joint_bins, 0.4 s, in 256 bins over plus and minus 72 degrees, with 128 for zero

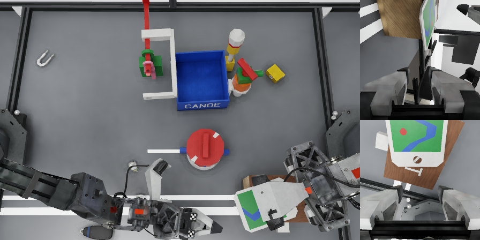R joints 22 -14 36 2 76 4, -102 -257 148, 1 -10 -100, 95 31 -2, 51. L joints -23 28 24 -24 -36 -75, -177 -78 102, -14 -94 -31, -5 -30 95, 27. Camera -158 -16 821, 29 1 -96, 0 -100 -1

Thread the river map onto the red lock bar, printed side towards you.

128 128 128 128 128 128 206 128 145 119 120 95 127 108
